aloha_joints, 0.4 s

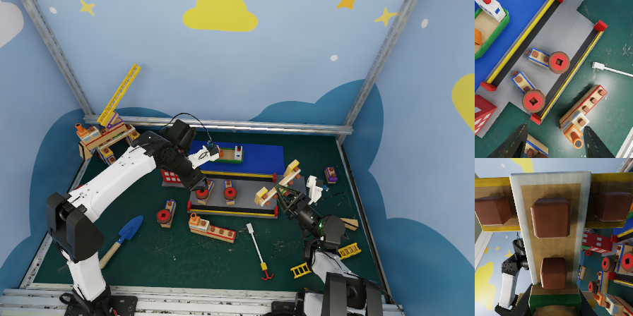R joints -8 69 13 73 -55 92, 294 -209 243, 66 73 17, 28 -3 -96, 31. L joints -33 108 106 -66 18 19, 344 31 203, 15 -45 -88, -83 -55 14, 57. Camera -115 -76 901, 62 -1 -78, 3 -100 3
[-0.570, 1.876, 1.856, -1.154, 0.311, 0.333, 0.61, -0.134, 1.210, 0.235, 1.282, -0.962, 1.605, 0.34]

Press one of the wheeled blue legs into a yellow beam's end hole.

[-0.606, 2.071, 2.009, -1.175, 0.104, 0.063, 0.63, -0.132, 1.204, 0.267, 1.270, -0.978, 1.604, 0.00]
